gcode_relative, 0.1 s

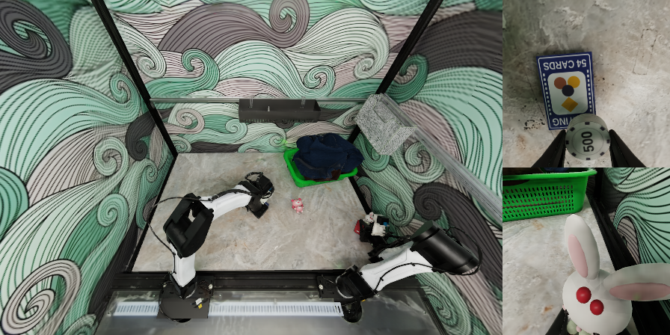R 251 -490 32, 94 -10 -32, -10 -99 1, 31. L 297 25 58, 16 -17 -97, -70 -71 1, 39. Camera -58 59 799, 65 0 -76, 0 -100 0

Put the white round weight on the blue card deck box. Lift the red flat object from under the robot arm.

T1 G91 G1 X0.0 Y0.0 Z0.0 A0.0 B0.0 C0.0 S0.0
T2 G91 G1 X5.8 Y-1.8 Z-3.5 A0.1 B0.3 C0.7 S0.0
